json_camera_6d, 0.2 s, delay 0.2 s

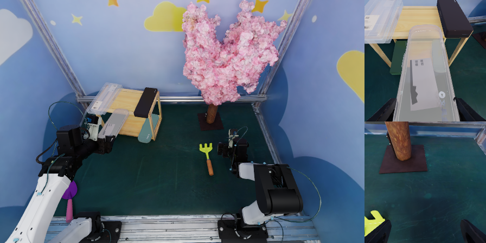R 249 120 951, 3 -31 95, 100 -2 -4, 92. L -326 63 758, 18 -29 94, 98 14 -15, 75. Camera 885, 1 -63 -77
{"right": {"position": [0.249, 0.120, 0.951], "rotation": [-0.028, -0.951, -0.309, 0.999, -0.016, -0.040], "gripper": 0.092}, "left": {"position": [-0.326, 0.063, 0.758], "rotation": [0.094, -0.947, -0.308, 0.978, 0.145, -0.147], "gripper": 0.075}}

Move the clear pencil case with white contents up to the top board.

{"right": {"position": [0.249, 0.120, 0.951], "rotation": [-0.028, -0.950, -0.310, 0.999, -0.016, -0.040], "gripper": 0.092}, "left": {"position": [-0.317, -0.009, 0.763], "rotation": [0.097, -0.901, -0.423, 0.978, 0.165, -0.125], "gripper": 0.034}}
